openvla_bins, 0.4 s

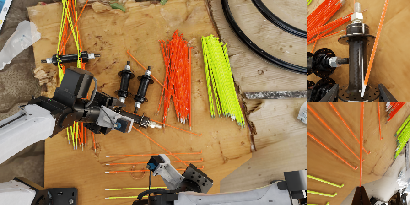R 112 186 719, 35 -18 92, 48 -81 -34, 2. L -100 34 799, 61 10 78, -31 94 12, 56. Camera 802, 0 -32 -95

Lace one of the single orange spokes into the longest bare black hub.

132 127 133 128 128 128 0 128 128 128 128 128 128 122
